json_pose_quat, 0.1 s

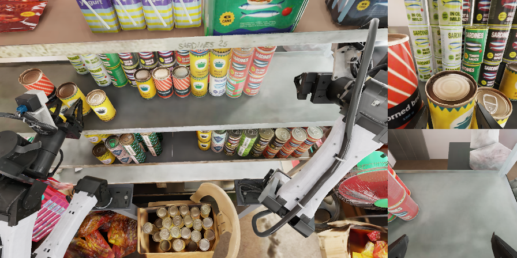R 191 -355 429, 83 1 -55, 0 -100 -3, 92. L 174 283 395, 99 -16 -2, -16 -99 1, 51. Camera -165 -45 839, 48 1 -88, -3 -100 -2
{"right": {"position": [0.191, -0.355, 0.429], "rotation": [0.011, -0.882, 0.007, -0.472], "gripper": 0.092}, "left": {"position": [0.174, 0.283, 0.395], "rotation": [0.061, 0.710, -0.054, 0.699], "gripper": 0.051}}

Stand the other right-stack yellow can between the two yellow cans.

{"left": {"position": [0.179, 0.285, 0.370], "rotation": [0.053, 0.720, -0.050, 0.690], "gripper": 0.040}}
